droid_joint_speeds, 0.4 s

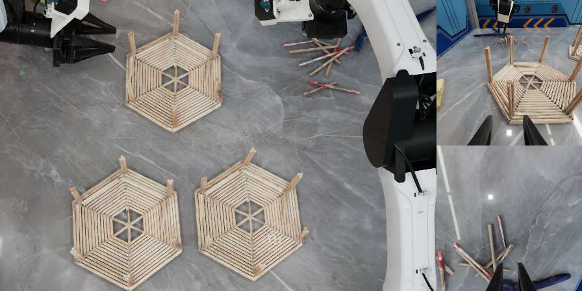R joints 9 145 137 -70 -1 -83, 531 -222 62, 20 5 -98, 98 3 20, 18. L joints -1 154 125 -59 76 89, 504 137 57, 0 -97 -24, -100 1 -2, 34. Camera 0 2 875, 35 -6 -94, -2 -100 5

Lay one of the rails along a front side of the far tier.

[0.00, 0.05, 0.00, 0.03, 0.00, -0.02, 0.81, 0.00, -0.03, -0.06, 0.09, 0.00, -0.05, 0.64]
